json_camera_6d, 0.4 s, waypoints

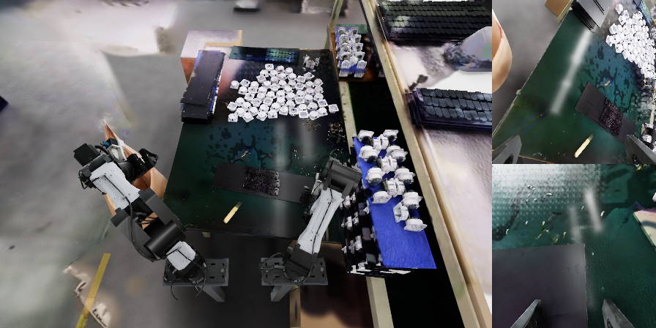R 279 112 1115, 6 -37 93, 97 23 3, 55. L -336 5 880, 25 -18 95, 77 -55 -31, 95. Camera 1028, -2 -53 -85
{"right": {"position": [0.279, 0.112, 1.115], "rotation": [0.226, -0.901, -0.370, 0.972, 0.233, 0.025], "gripper": 0.055}, "left": {"position": [-0.336, 0.005, 0.880], "rotation": [-0.582, -0.813, 0.001, 0.773, -0.553, -0.312], "gripper": 0.095}}

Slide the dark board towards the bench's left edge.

{"right": {"position": [0.250, 0.123, 1.127], "rotation": [0.256, -0.916, -0.310, 0.965, 0.262, 0.023], "gripper": 0.054}, "left": {"position": [-0.373, 0.008, 0.920], "rotation": [-0.739, -0.674, -0.001, 0.596, -0.653, -0.468], "gripper": 0.095}}
